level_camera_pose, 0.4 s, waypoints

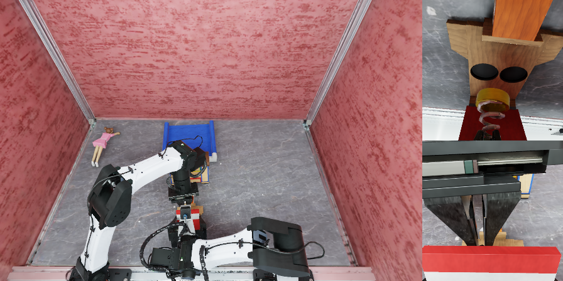R -77 789 298, -5 42 91, 100 0 5, 78. L -90 806 341, 6 90 -42, 98 2 19, 8. Camera 893, 0 77 64, 100 0 0
R481697325495542591600500505078 L478701335506590458598502519008

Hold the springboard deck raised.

R481697325495542591600500505075 L480704334504590457598505520006
